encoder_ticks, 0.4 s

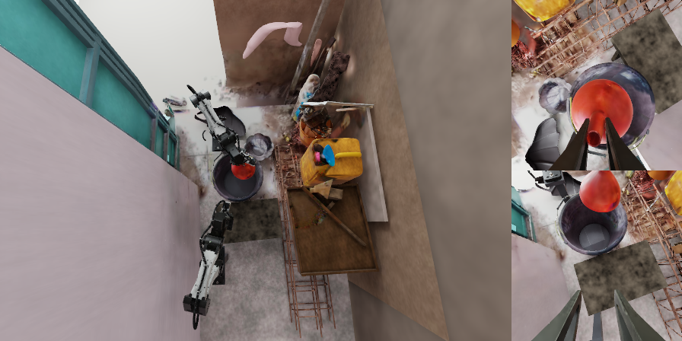R joints 75 64 52 -44 0 0, 74 -117 487, 14 54 -83, 97 -25 0, 44. L joints -59 71 50 -46 -12 -30, 173 179 441, 38 -22 -90, -46 -89 3, 22. Camera 225 -166 1711, 1 23 -97, 100 -3 0
2901,2777,2636,1551,2046,2048,44,1375,2856,2615,1529,1913,1711,22

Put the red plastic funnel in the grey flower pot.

2901,2777,2636,1551,2046,2048,44,1755,2861,2570,1544,2036,2027,15
